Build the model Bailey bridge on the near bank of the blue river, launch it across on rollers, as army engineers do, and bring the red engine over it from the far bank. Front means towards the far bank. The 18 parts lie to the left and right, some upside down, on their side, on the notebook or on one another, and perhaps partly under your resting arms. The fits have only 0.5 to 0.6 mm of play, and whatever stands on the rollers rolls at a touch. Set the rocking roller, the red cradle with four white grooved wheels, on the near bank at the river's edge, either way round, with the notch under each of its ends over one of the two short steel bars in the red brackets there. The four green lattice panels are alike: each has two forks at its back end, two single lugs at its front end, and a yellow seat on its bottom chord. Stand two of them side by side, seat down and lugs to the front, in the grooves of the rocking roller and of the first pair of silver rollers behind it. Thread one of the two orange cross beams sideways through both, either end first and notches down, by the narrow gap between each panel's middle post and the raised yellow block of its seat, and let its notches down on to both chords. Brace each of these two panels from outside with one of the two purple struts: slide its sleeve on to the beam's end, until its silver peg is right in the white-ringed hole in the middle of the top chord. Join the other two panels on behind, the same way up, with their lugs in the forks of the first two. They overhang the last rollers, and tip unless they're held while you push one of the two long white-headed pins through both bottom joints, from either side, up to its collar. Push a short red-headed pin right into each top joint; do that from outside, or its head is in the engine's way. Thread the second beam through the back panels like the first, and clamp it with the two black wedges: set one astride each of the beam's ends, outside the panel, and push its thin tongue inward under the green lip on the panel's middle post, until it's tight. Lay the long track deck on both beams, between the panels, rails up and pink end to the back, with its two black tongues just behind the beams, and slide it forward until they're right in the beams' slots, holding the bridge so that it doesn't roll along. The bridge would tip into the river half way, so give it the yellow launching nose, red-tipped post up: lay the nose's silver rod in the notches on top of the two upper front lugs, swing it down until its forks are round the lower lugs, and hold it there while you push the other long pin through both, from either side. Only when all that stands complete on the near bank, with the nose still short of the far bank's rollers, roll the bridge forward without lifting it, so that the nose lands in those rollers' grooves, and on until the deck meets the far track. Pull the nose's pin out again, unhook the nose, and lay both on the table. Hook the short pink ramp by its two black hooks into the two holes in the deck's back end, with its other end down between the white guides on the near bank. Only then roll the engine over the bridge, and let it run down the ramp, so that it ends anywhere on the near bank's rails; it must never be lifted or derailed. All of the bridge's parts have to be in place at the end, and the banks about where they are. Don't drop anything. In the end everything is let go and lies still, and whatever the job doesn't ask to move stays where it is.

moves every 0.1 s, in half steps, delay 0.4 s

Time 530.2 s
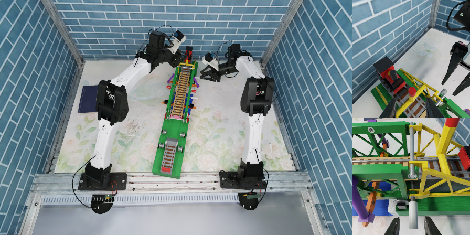C560 R538692423416553514517502598030 L515668434573542554560499420036

R501496502 L512512508506506498500
R501496502 L512508508506506498500
R501496502 L510502505506506498500
R500496500 L508494501505506496500
